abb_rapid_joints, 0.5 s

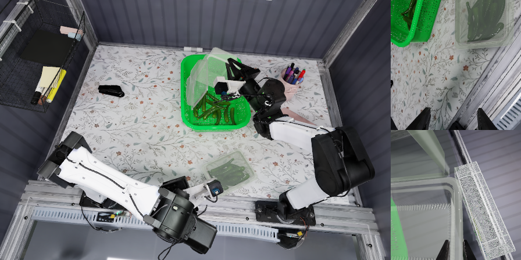R joints 26 90 44 56 -11 -73, 406 -71 287, 78 60 18, 3 -32 95, 12. L joints -111 90 79 -86 -38 -47, 13 40 182, 61 -12 -79, -74 -44 -51, 49. Camera -158 12 854, 48 2 -88, 8 -100 2
T_ROB_R: MoveAbsJ [26.4,89.9,44.2,55.6,-11.3,-73.5], vmax, fine, tool0;
T_ROB_R: g_MoveTo 11.7;
T_ROB_L: MoveAbsJ [-110.7,90.0,78.8,-86.3,-37.6,-46.7], vmax, fine, tool0;
T_ROB_L: g_MoveTo 49.4;

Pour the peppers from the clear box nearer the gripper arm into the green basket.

T_ROB_R: MoveAbsJ [35.4,74.9,44.5,24.5,-5.5,-44.5], vmax, fine, tool0;
T_ROB_R: g_MoveTo 0.0;
T_ROB_L: g_MoveTo 50.2;
